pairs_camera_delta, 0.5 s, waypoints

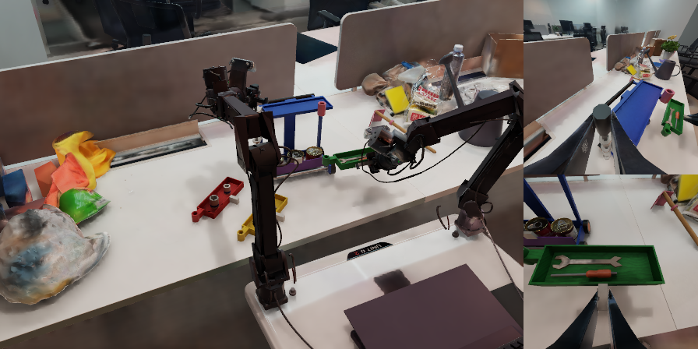R 330 -29 1411, -22 15 97, 95 -18 24, 12. L -19 -239 1368, 52 -29 80, 85 27 -45, 20. Camera 930, 0 -80 -60

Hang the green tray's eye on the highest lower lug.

R: position x=-50 y=-29 z=-12 rotation rx=+1.3 ry=+1.6 rz=+1.7 grip=-12 | L: position x=+5 y=-44 z=-38 rotation rx=+5.6 ry=+1.4 rz=+1.1 grip=-15
